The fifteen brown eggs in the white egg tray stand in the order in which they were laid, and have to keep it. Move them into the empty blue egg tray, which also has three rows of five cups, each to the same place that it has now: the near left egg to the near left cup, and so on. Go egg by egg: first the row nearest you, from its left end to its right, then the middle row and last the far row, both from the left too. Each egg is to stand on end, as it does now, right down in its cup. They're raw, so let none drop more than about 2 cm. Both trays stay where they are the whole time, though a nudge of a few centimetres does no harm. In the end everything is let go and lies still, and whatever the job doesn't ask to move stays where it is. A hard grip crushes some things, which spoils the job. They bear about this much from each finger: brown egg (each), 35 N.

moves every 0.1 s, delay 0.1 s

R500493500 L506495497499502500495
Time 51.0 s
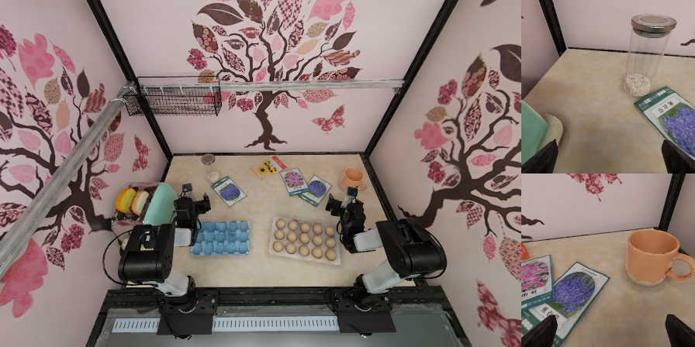C550 R588692378515526595599503484094 L425694380484535592599502516094

R500485500501500500500 L512489493499503500495
R500470500503500500500 L521483487494506499492
R500458502504500500500 L530479483491509499492
R500453503503500500500 L534485480486511499492
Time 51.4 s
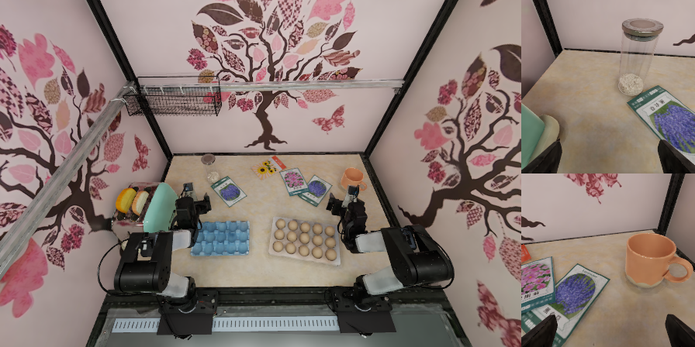C550 R588686377515524596599504484094 L430689377489537592599502511084

R500455502 L536491479482512500492
R500461500 L537501477479513500492
R500465499495500500500 L538506474478513501492
R500466499494500499500 L538508472478513502492
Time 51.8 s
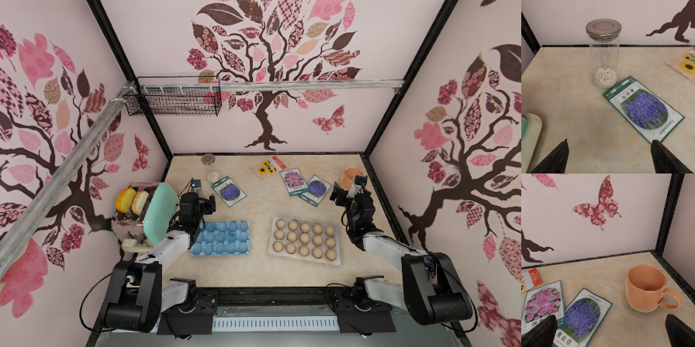C550 R588670378515519597599505484094 L440684373499547588600502500073

R500465499494500499500 L538507472479514502492
R500464498493500499500 L536504472480514502492
R500462497492500499500 L535503473481514502492
R501476497493500499500 L536502473482514503492
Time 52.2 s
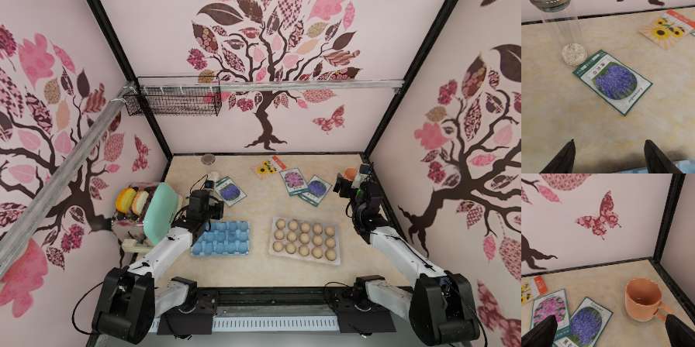C550 R588657379515521597599504484094 L453686366511563577599502484061

R501490496495500499500 L537501473483514504494
R501504496495500499500 L537503473482514505500
R500504497496500500500 L535504473482514505500
R500499498 L534504473482514506500
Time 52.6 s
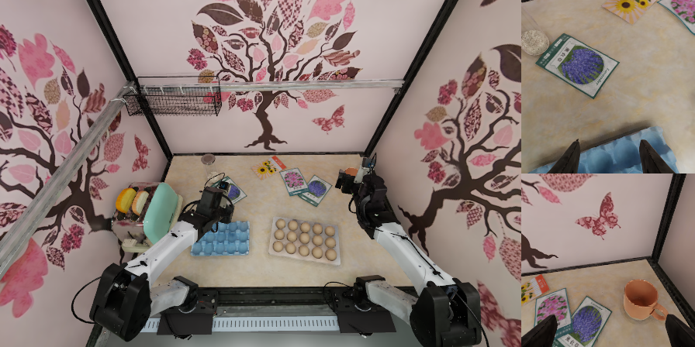C550 R588653378515526595599503484094 L466686359520575564594503467054

R500496499 L534504473482514506500
R500493500 L535503473483514507500
R500492500 L534502473483514507500
R500492500 L534502472484513508500
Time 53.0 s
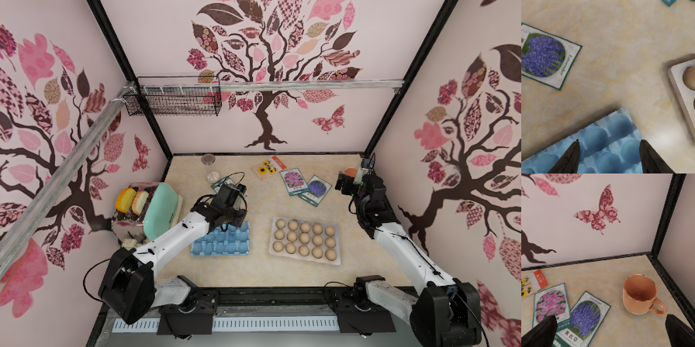C550 R588655378515528595599502484094 L478687353524585547588502452054

R500493500 L533502472484513509500
R500496500 L533502472484513510500
R500498500 L532502472484512510500
L531502472484512511500
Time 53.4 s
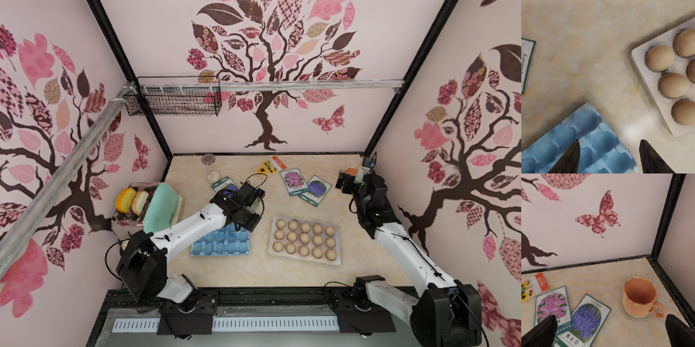C550 R588653378515527595599503484094 L492688346523592531578501438054

L530502471485511511500
L530502470485511512500
L528502470485510513500
L516501477489506510500
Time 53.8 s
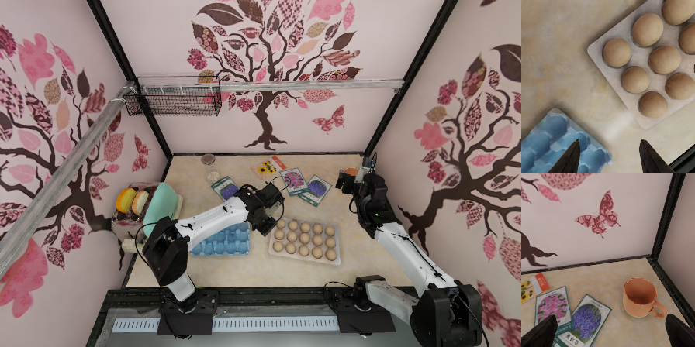C550 R588653378515527595599503484094 L505689340518597517568500427054

L511503478491505509500
L508503479493505508500
L512503481493505507500
L510502484495504506500
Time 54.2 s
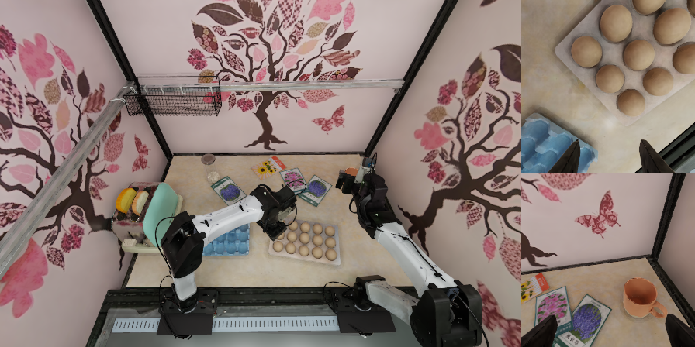C550 R588653378515527595599503484094 L512690335513599510562500422054

L505504487496502504500
L502506489497501504500
L502507490497501503500
L503509491497501503500
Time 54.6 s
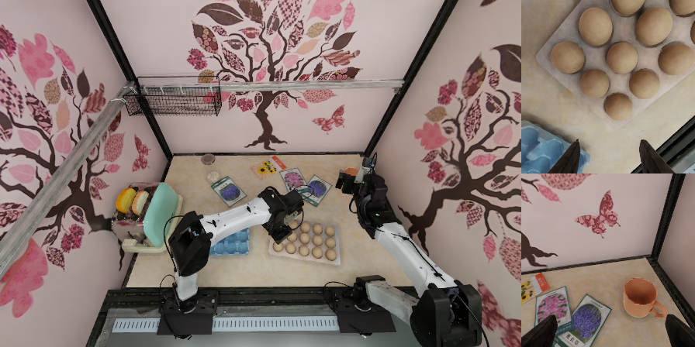C550 R588653378515527595599503484094 L515691332511599507559499419054

L502509491497501503500
L503508492498501503500
L503509492498501503500
L502508492498501503500
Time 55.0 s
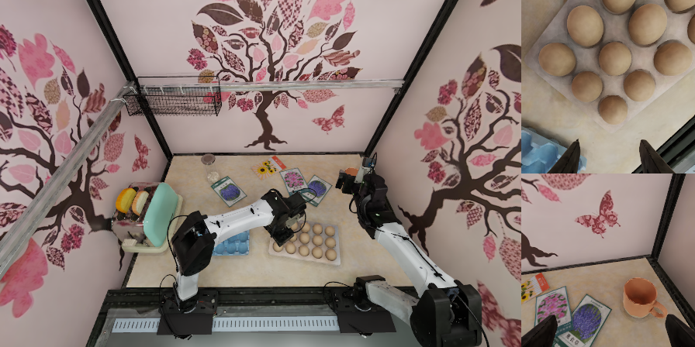C550 R588653378515527595599503484094 L517693331511599507557499418054

L499506494498500503500
L497505495498500503500
L496504495498499503500
L496504495498499503500
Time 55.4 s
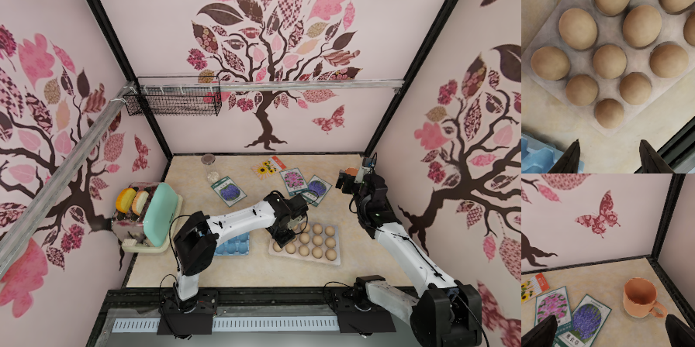C550 R588653378515527595599503484094 L518694330511599507556499417054

L495504495498499503500
L495504495498499503500
L495504495498499503500
L496504496498500503500
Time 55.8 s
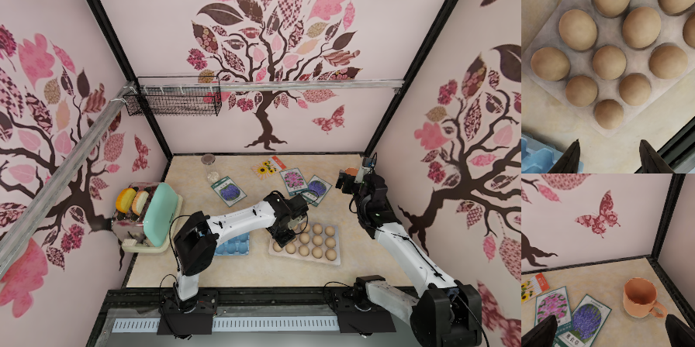C550 R588653378515527595599503484094 L519694330511599507557499418054

L496503496498500503500
L496502497
L498500499
hold
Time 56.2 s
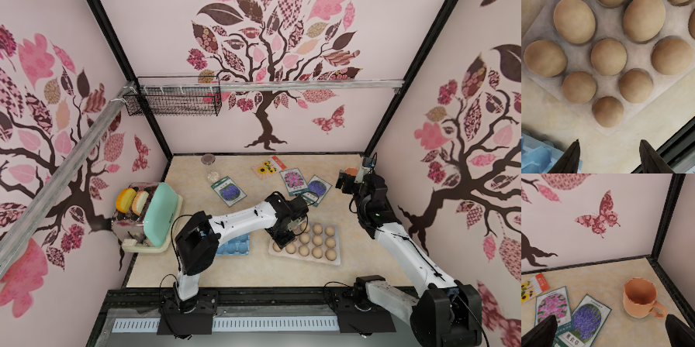C550 R588653378515527595599503484094 L518695329509600505557499418054

hold
L501498501
L501498501
L501498501
L502498501
L502498501
L502498501
L502498501
L501507501499500501500
L501515501498500503500
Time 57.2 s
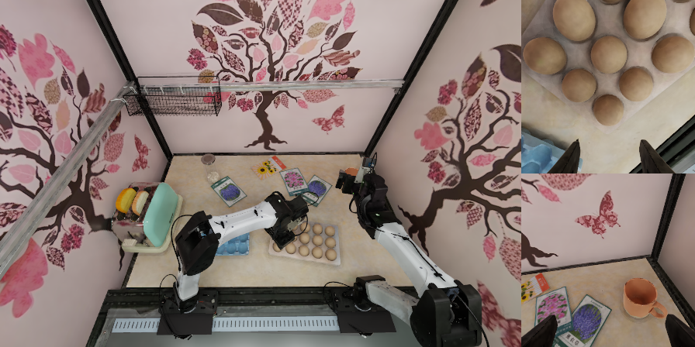C550 R588652378515527595599503484094 L517695329508600505557499418054

L501523501497500505500
L501524501497500506500
L502520501497500504500
L502514502498500503500
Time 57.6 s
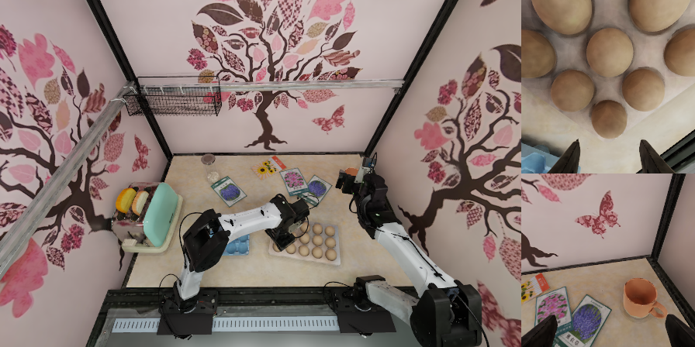C550 R588652378515527595599503484094 L517702329502600501557500418054

L502510502
L502509502499500501500
L501509501499500502500
L502510501
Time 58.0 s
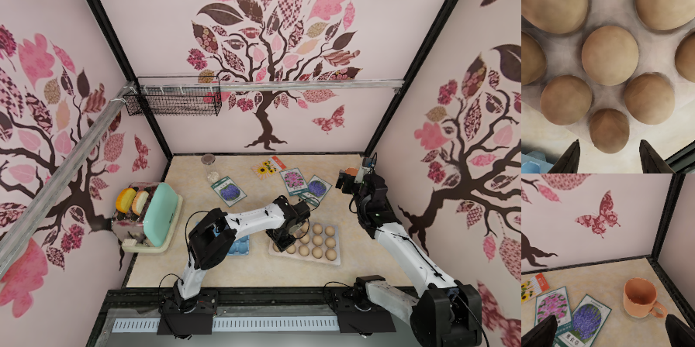C550 R588653378515527595599503484094 L517706329498600499557500418054

L501510501499500502500
L501507501
L501505501
L501503501
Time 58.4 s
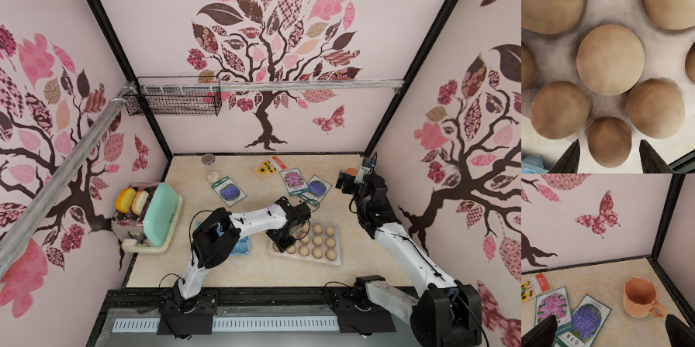C550 R588653378515527595599503484094 L517709329496600498557500418054

L501502501
L501502501
L501502501
L501502501
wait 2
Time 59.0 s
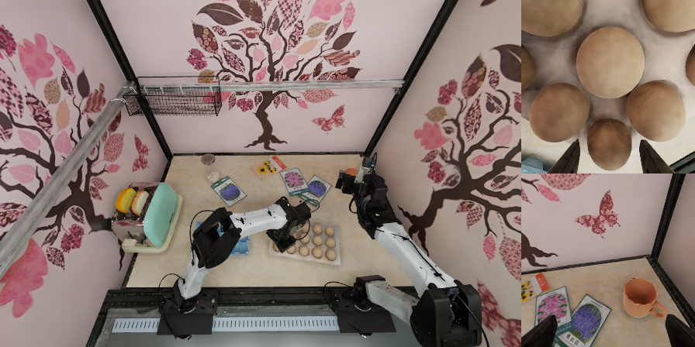C550 R588653378515527595599503484094 L518709329497600498557500418054

hold
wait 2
L499501500500500500495
L500501500500500501495
L500501500500500501492
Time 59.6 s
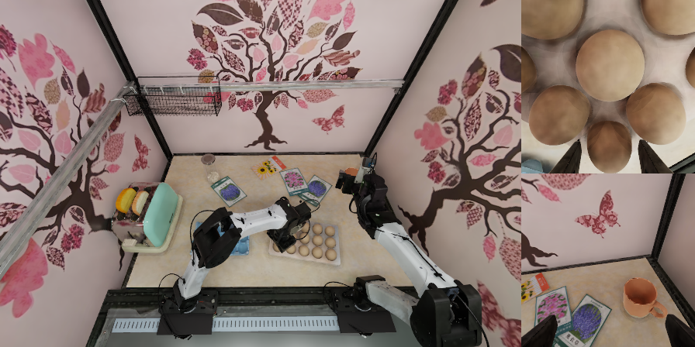C550 R588653378515527595599503484094 L518709329497600498557500418051

L499500500500500501492
L500499500500500500492
L500497500500500499492
L500497500500500499493
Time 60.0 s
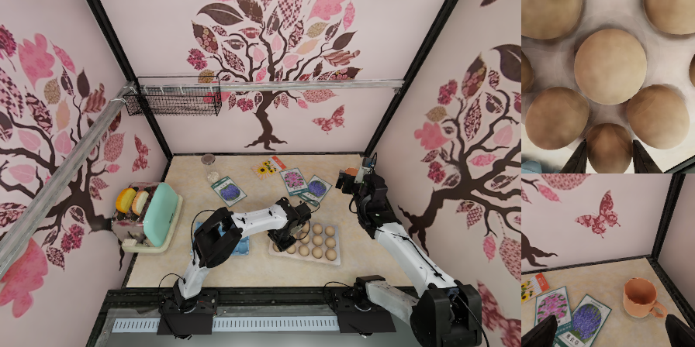C550 R588653378515527595599503484094 L518710329496600498557500418040

L500497500500500500495
L500491500501500498495
L500485500502500497495
L499472500504500493506
L499459500506500490500
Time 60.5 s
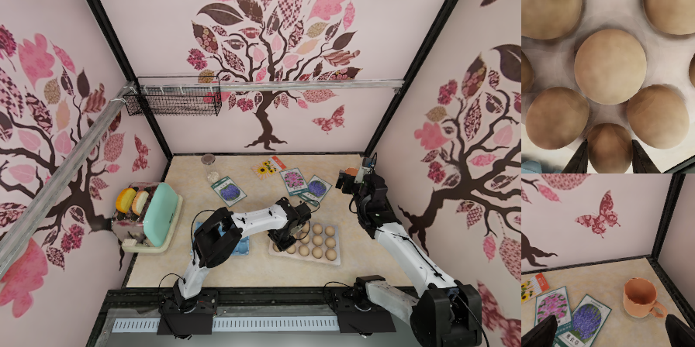C550 R588653378515527595599503484094 L518709329497600498557500418039

L497447499508500487500
L494446499508499487500
L481456497506500490500
L470467497505501494500
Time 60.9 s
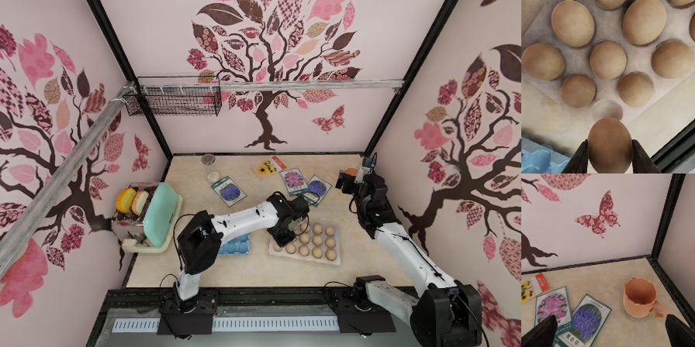C550 R588653378515527595599503484094 L518694329510599506557499418039

L459480496503505498500
L454488499503507500500
L452494500503509501500
L452497499503510501500
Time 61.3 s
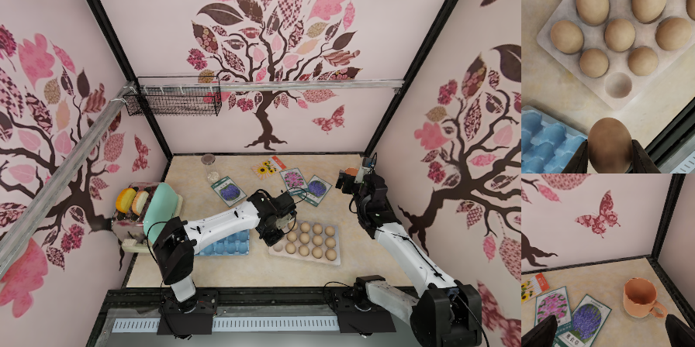C550 R588653378515527595599503484094 L507688328513599508555500417039

L453498499504511501500
L454498500504510500500
L455498499505510500500
L455499499505509500500
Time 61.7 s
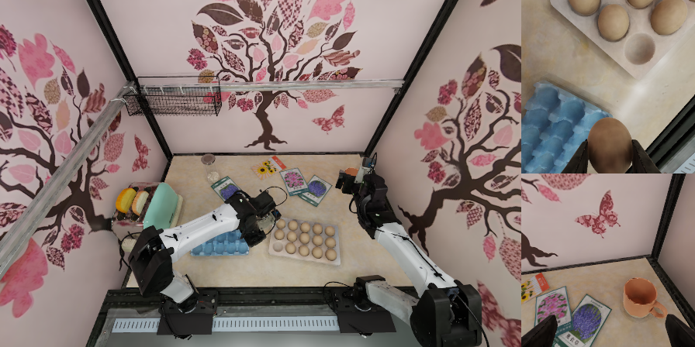C550 R588653378515527595599503484094 L492688328511599509549502413039

L455500499506508500500
L455500499507507500500
L455501499507506500500
L455501499508505500500
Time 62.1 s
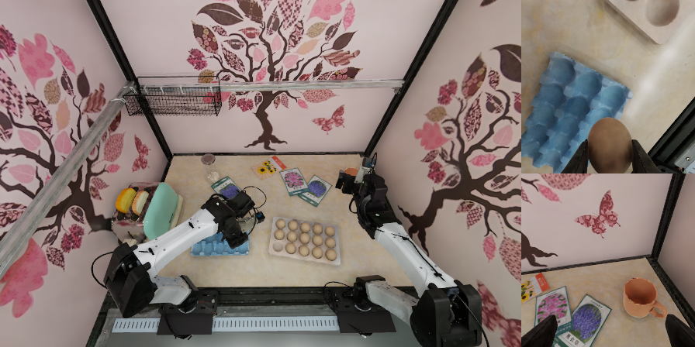C550 R588653378515527595599503484094 L477687327512598513546506412039

L455502499509504500500
L455502498509503501500
L455503499510501501500
L456503499510500502500
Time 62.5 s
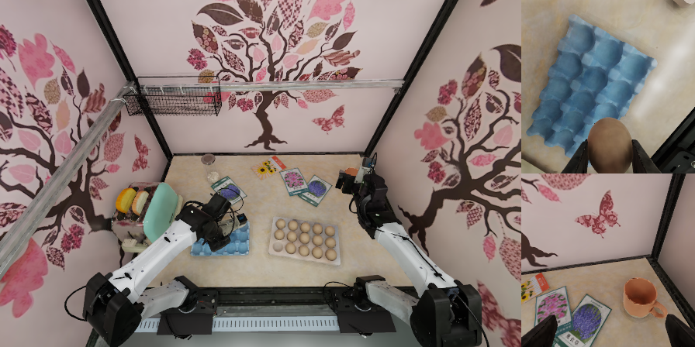C550 R588653378515527595599503484094 L462687326512597520548512413039

L456504499508497503500
L459503499506495504500
L472503500504497504500
L476505499502494503500
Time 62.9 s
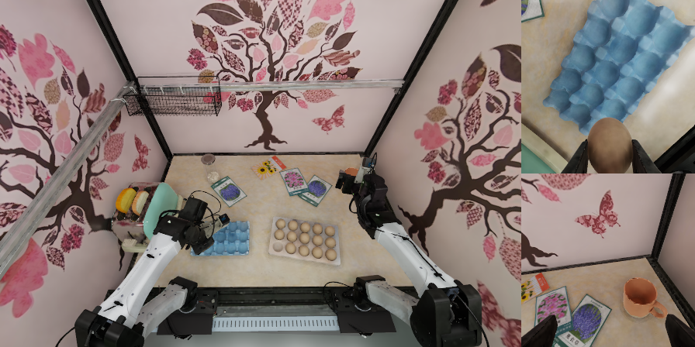C550 R588653378515527595599503484094 L448687326508596528555519419039

L477506498501492502500
L475506498501489501500
L481505498501492501500
L487507499500494501500
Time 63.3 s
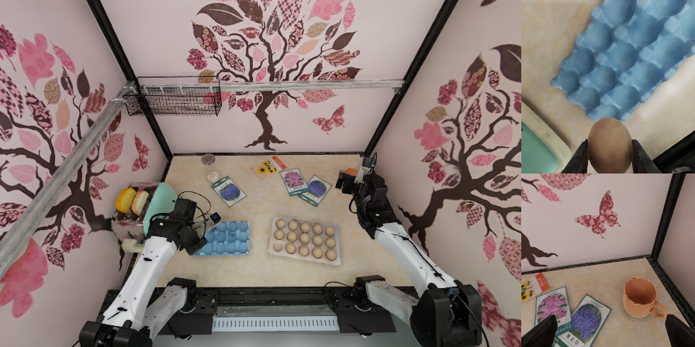C550 R588653378515527595599503484094 L441688326504596529563520425039

L490509500499496501500
L490511500498496501500
L490511500498496501500
L491511501499496500500
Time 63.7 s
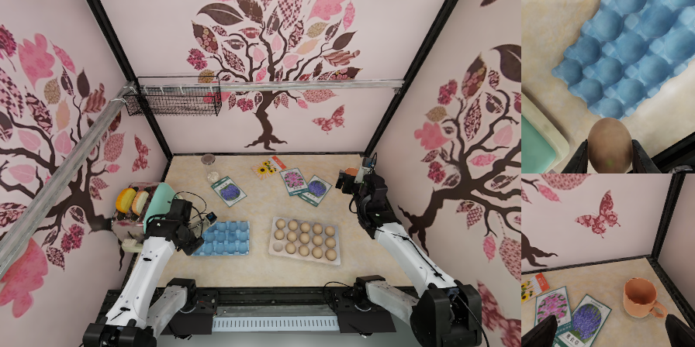C550 R588653378515527595599503484094 L438689326502596528567519429039

L491510501499496500500
L491510502499497500500
L494507503
L497505503
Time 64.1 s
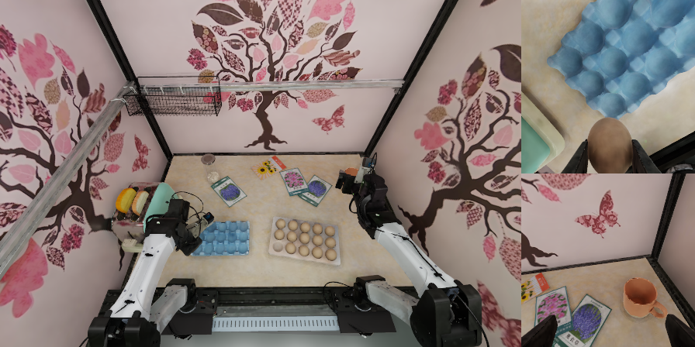C550 R588653378515527595599503484094 L435691325500597523571516432039

L499504503
L499504503
L499504503
L499504502
L500503502
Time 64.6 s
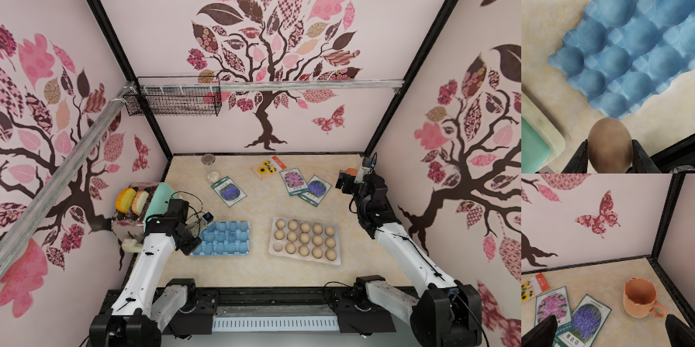C550 R588653378515527595599503484094 L435692326500597523571517432039

L501501502
L501499502
hold
hold
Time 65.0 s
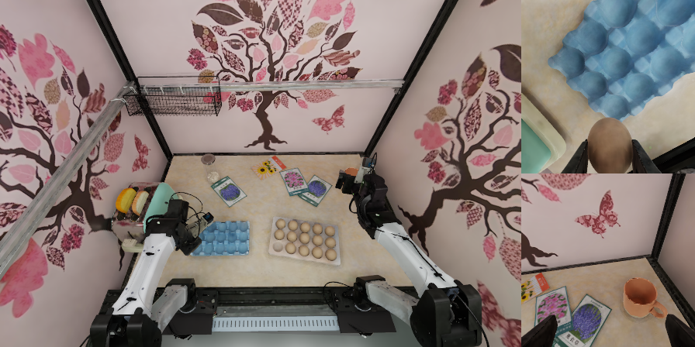C550 R588653378515527595599503484094 L435693326500597524570517431039

hold
hold
hold
L499507500
L499513500
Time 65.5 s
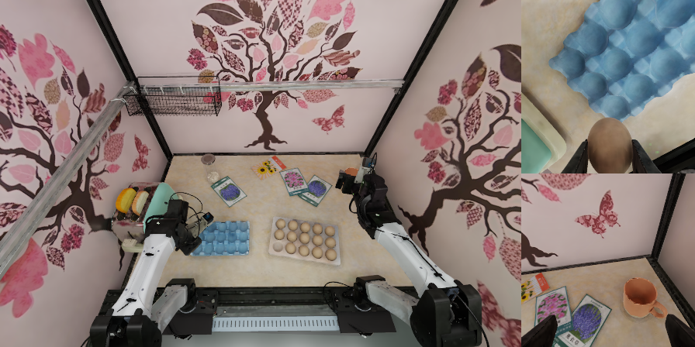C550 R588653378515527595599503484094 L435693326500597525570517431039

L499518501
L499518503
L499517506497500501500
L499518507492500501500
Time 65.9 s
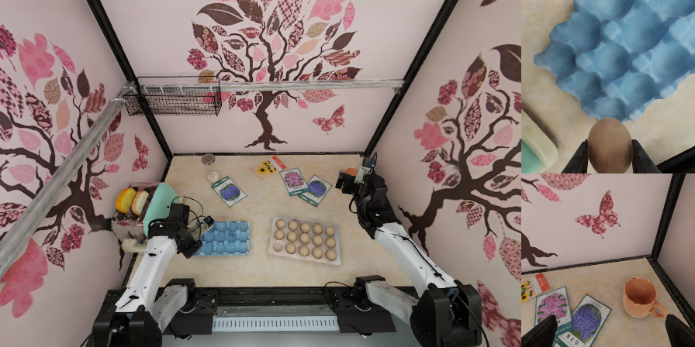C550 R588653378515527595599503484094 L434698325500597523571516431039

L499517507488500501500
L499516505487500501500
L500509506491500501500
L500502508495500501500
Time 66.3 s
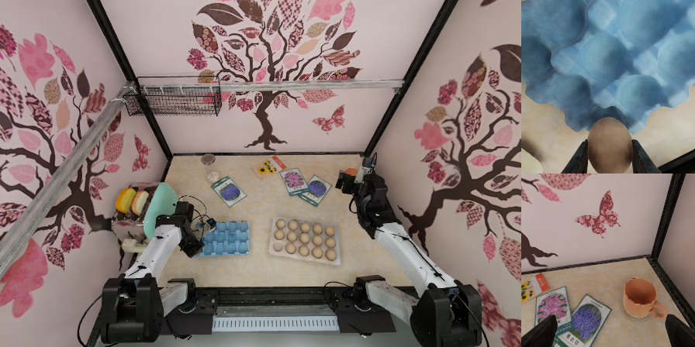C550 R588653378515527595599503484094 L434706325501600508571506430039

L499502507495500501500
L499503506494500501500
L499504506493500501500
L500502506495500501500
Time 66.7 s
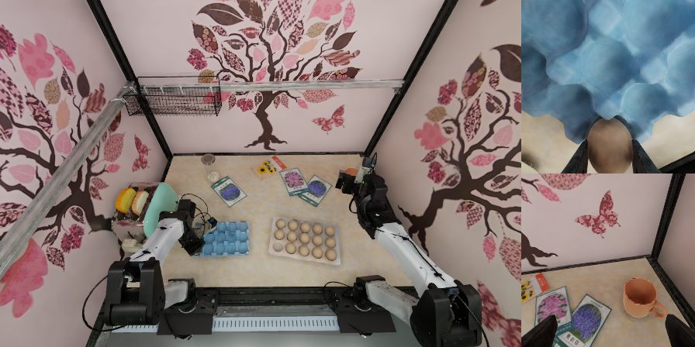C550 R588653378515527595599503484094 L434709326501600502571501429039

L500500505497500501500
L500498504498500501500
L500497504
L500497504
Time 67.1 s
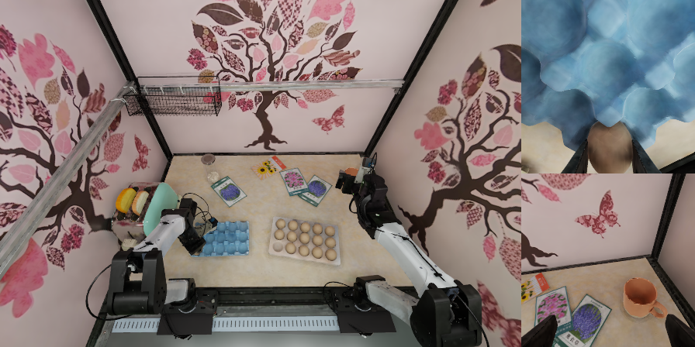C550 R588653378515527595599503484094 L434710326501600498571498429039

L500497504
L500496503
L499497502
L499498500
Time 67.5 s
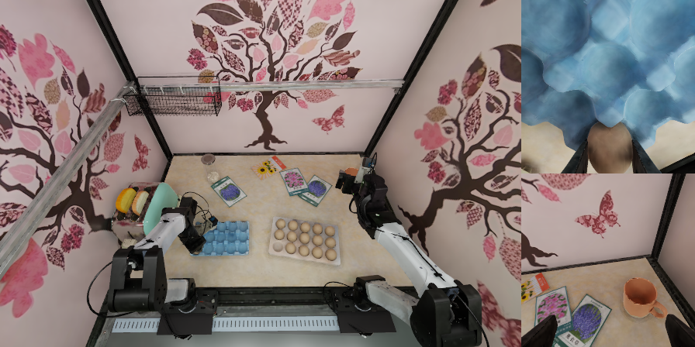C550 R588653378515527595599503484094 L434709328501600498571498429039

L499500498
L499500498
L499500498
hold
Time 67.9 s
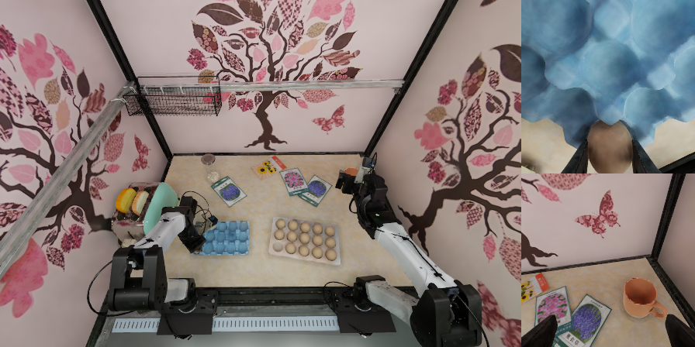C550 R588653378515527595599503484094 L434709328500600498571498430039

hold
hold
L500500500500500500514
L500500500500500500511
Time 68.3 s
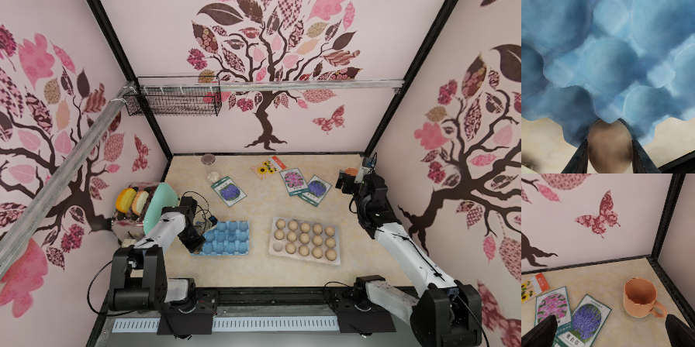C550 R588653378515527595599503484094 L434709327500600497571498430041

L500500500500500500506
L500500500
L500492499506501500500
L500484499512501500500
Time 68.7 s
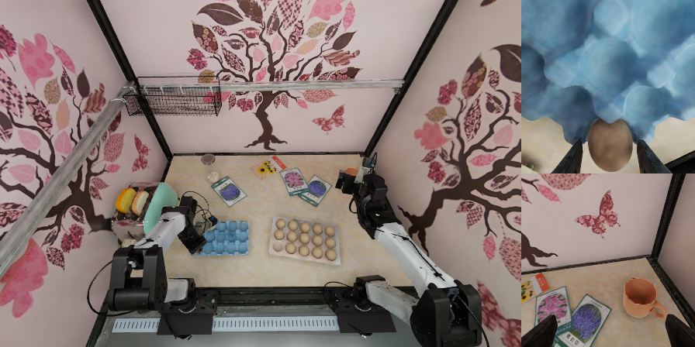C550 R588653378515527595599503484094 L434709327500600497571498430050

L503476498519502500500
L504476495521503500500
L515482492515509500500
L524486493508515499500
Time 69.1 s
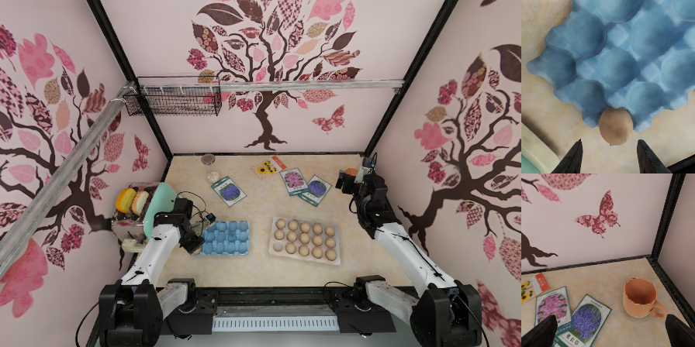C550 R588653378515527595599503484094 L435700328500598519570514430050

L534494495502516498500
L538498497500514498500
L541497501499511497500
L542497504497508497500
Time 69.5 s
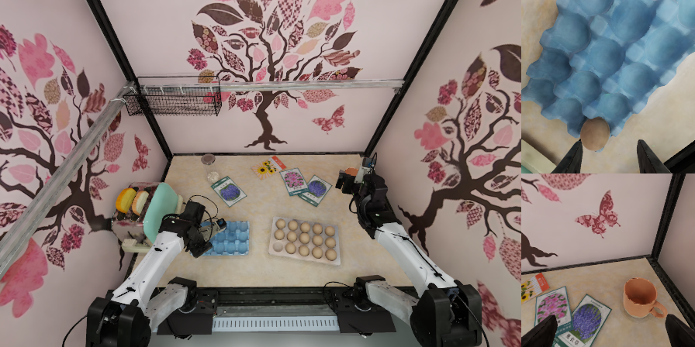C550 R588653378515527595599503484094 L446698325504598520555514418050

L541497506495504498500
L542497505494502499500
L542497505494501500500
L542498504494500500500
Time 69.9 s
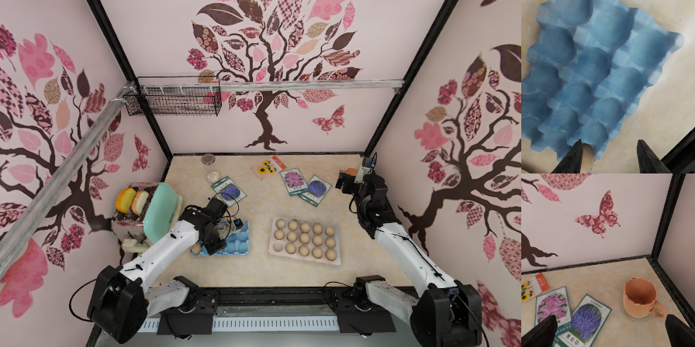C550 R588653378515527595599503484094 L460697326506599513546508412050

L541498503494498500500
L541499501495497501500
L542499500495496501500
L542499500496496501500
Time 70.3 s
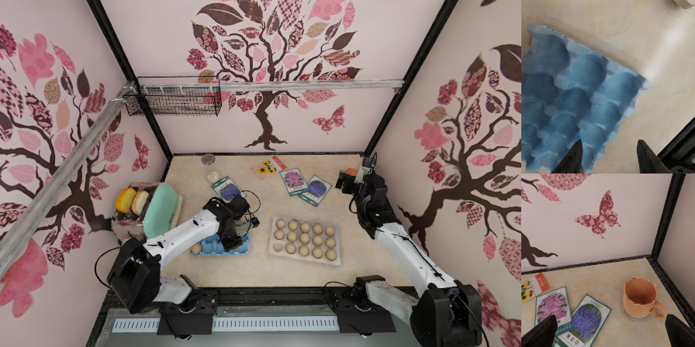C550 R588653378515527595599503484094 L474697327504600506544504410050

L541500500497494501500
L541500500497493500500
L541500499497492500500
L541500500498492500500
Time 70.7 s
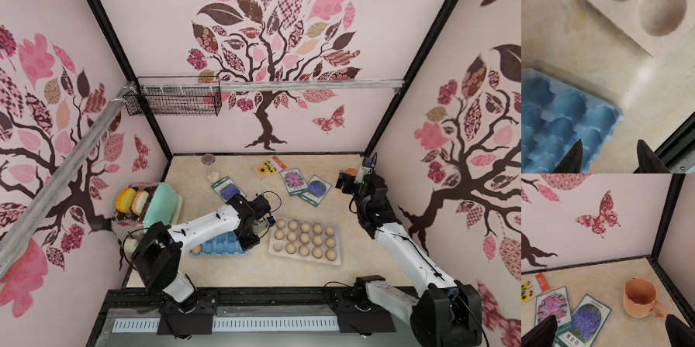C550 R588653378515527595599503484094 L488697327502600503546502411050

L541500499498491500500
L541500498498491500500
L541501498498490499500
L540502498499489499500
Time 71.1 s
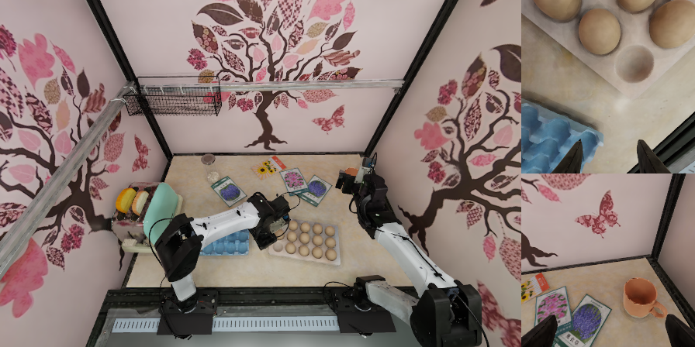C550 R588653378515527595599503484094 L503696328502600502551501414050

L540502497499490498500
L540502497499491498500
L527502498499493499500
L524502499499497498500
